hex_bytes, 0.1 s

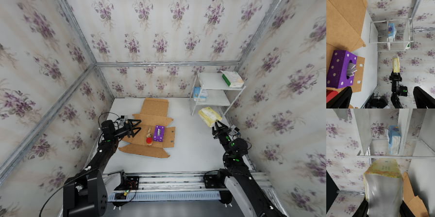R 339 562 354, -20 -7 98, -3 100 6, 37. L -156 595 353, 82 16 56, 18 -98 2, 90. Camera 788, 0 77 64, 100 -1 0

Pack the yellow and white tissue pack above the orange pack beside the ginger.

73C7FC82280D719806A967DA8037FE7DD7CE7E208F
